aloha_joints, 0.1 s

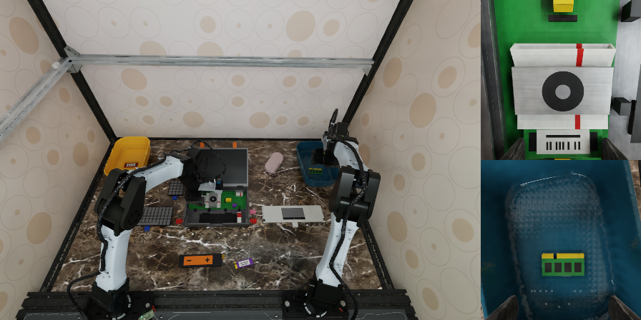R joints -14 127 108 -46 -4 -8, 521 -429 92, 42 -4 -91, -11 -99 -1, 75. L joints -25 124 92 -52 14 64, 377 83 33, 0 -26 -97, -100 0 0, 59. Camera -129 -50 875, 65 -2 -76, -1 -100 2
[-0.444, 2.169, 1.614, -0.906, 0.236, 1.115, 0.63, -0.250, 2.224, 1.891, -0.795, -0.063, -0.132, 0.81]

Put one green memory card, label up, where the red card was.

[-0.368, 2.126, 1.469, -0.739, 0.431, 1.177, 0.57, -0.250, 2.224, 1.891, -0.795, -0.063, -0.132, 0.82]
